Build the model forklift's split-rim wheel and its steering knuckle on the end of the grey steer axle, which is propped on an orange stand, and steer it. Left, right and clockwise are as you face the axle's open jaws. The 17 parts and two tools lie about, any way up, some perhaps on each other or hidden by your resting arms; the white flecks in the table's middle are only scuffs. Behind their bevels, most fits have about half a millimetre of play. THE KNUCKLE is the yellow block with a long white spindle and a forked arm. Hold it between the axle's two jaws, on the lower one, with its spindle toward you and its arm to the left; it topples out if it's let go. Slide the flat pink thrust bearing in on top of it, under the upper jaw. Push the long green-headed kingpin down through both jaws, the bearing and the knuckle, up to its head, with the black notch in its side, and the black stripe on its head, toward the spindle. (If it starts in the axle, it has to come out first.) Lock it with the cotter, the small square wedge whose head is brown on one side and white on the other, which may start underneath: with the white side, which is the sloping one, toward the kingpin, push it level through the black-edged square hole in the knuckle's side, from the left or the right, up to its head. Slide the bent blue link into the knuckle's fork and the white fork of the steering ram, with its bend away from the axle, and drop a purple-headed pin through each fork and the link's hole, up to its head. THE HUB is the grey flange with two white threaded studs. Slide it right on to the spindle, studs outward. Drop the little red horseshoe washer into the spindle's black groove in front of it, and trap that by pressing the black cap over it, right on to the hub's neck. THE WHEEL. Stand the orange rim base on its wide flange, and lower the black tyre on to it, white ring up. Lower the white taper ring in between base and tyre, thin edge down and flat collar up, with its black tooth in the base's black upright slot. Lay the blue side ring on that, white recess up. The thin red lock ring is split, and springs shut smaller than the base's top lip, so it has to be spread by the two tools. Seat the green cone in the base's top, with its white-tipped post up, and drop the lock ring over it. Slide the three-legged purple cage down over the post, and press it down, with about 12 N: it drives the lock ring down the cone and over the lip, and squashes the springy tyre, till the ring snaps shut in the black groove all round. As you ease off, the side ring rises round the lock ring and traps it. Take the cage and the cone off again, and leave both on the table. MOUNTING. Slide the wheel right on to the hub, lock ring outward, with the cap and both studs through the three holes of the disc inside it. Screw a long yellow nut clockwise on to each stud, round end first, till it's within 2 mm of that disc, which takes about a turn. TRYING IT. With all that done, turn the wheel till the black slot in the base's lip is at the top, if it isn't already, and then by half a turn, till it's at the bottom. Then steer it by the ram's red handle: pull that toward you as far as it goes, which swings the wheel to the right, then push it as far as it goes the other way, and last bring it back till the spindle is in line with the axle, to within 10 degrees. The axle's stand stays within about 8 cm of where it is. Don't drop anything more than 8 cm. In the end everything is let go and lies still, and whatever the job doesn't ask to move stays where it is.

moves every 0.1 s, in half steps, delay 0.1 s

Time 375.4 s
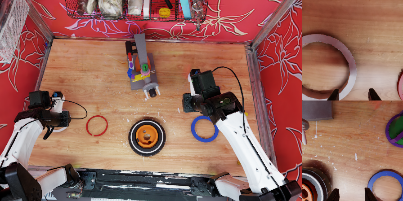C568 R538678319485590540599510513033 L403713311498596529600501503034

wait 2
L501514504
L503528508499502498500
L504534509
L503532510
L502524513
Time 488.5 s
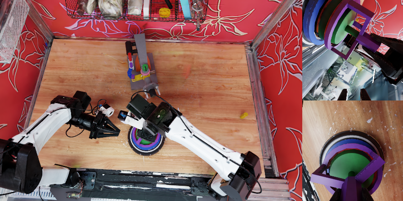C568 R494688292478597508531499595026 L470683288592528473537417541014

R497502502
R497502502
R497502502
R497502502
R497500502
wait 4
R497506502
R498512501
R498516501
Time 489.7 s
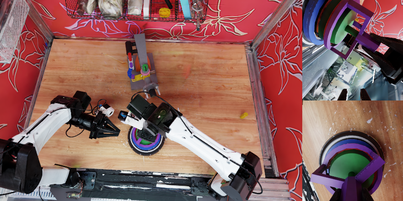C568 R494688292477597509531499595026 L470683288592528473537417541014

R498520501
R498520501
R498520501
R498522501
R500524500
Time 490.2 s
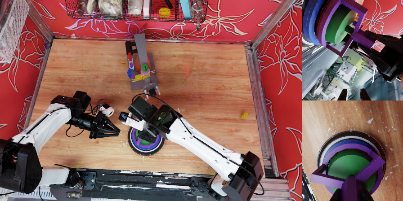C568 R494691292477597509531498595026 L470683288592528473537417541014

R500524500
R500522500
R500514500
R500510500
R502506499
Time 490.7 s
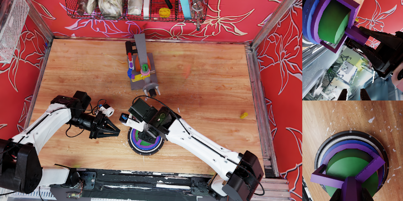C568 R494694292476597509531499595026 L470683288592528473537417541014

R502506499
R502506499
R502506499
R502506499
R502506499
R502506499
R502506499
R502506499
R502506499
R502506499
R502484499
R502460499
R502438499
R502422499
R505424496
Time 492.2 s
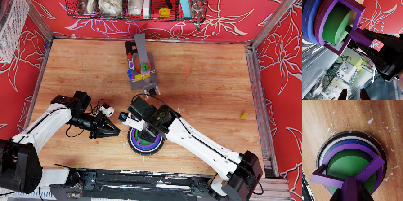C568 R494690293477597509531498595026 L470683288592528473537417541014

R508432494
R520436493495502496490
R531438494492504493490
R554428502492512493490
R575416506492518493490
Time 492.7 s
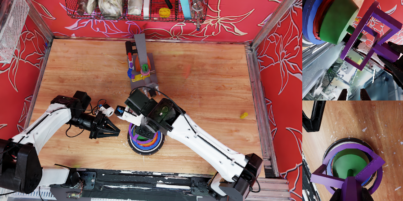C568 R492678294474596512532497595026 L470683288592528473537417541014

R594426511492526493490
R601442511491528492490
R602458505491528492490
R605462503494528495490
R605462506497530500490
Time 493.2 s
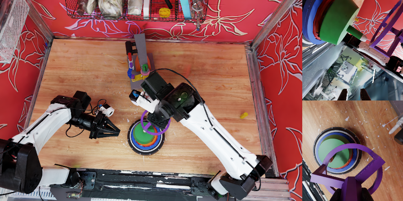C568 R506670301478597513547499588026 L470683288592528473537417541014

R606466507500530500490
R605484506497530500490
R600498507496530498490
R596504507496528498490
R590506512500528500490
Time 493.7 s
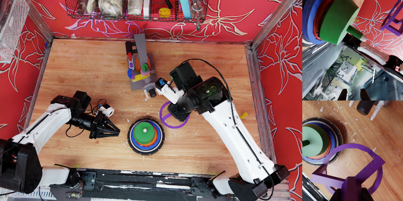C568 R525669307482597517566499575026 L470683288592528473537417541014

R586506515501526502490
R585508516503526500490
R581512517504524502490
R576518518504522502490
R575518516504522502490
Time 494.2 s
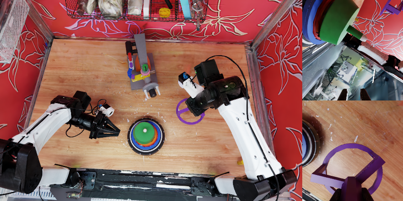C568 R542676313487597519580500559026 L470683288592528473537417541014

R572520518506520501490
R570522520506520501490
R567526519506520501490
R567528519507520502490
R566534520506520501490
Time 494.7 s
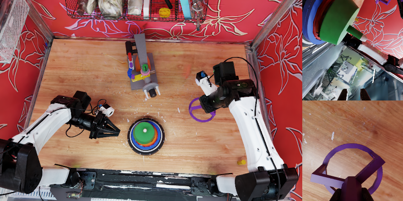C568 R557685318491597521590499544026 L470683288592528473537417541014

R561536521506518501490
R555538523506516501490
R550540523503514500490
R542538519501512502490
R534528515501508502490
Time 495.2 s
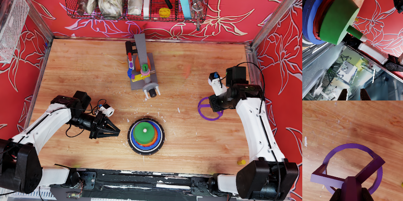C568 R569695323494597524595498531026 L470683288592528473537417541014

R527522509501506502490
R522516506501506502490
R518516504
R514514502497504502490
R513510500
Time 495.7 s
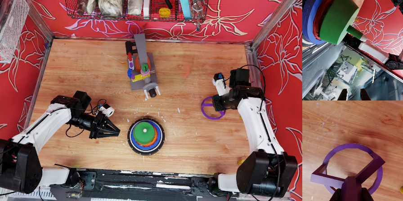C568 R574701325495596526597498525026 L470683288592528473537417541014

R512510499
R512510496497502502490
R511512494496504501490
R507506492
R505502494
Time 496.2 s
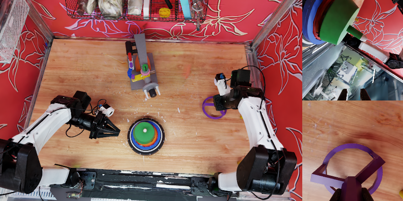C568 R576704326496596527597498523026 L470683288592528473537417541014

R504498492
R504498489
R504498489
R504498489494500502490
R504498489
